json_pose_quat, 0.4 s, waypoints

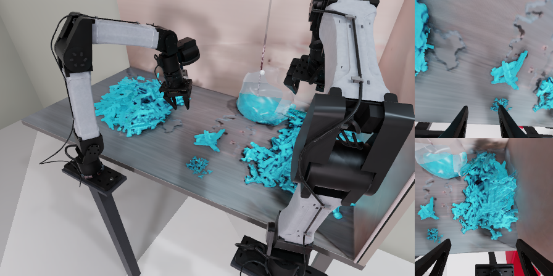R 280 -258 317, 50 -1 -87, -3 -100 -1, 95. L 316 169 140, 12 -11 -99, 34 -93 15, 43. Camera -314 -297 602, 68 39 -62, 50 -87 0
{"right": {"position": [0.280, -0.258, 0.317], "rotation": [0.001, 0.966, -0.014, 0.260], "gripper": 0.095}, "left": {"position": [0.316, 0.169, 0.140], "rotation": [0.065, 0.981, 0.175, 0.050], "gripper": 0.043}}

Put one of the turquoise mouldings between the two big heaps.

{"left": {"position": [0.348, 0.078, 0.057], "rotation": [0.007, 0.939, 0.343, -0.001]}}
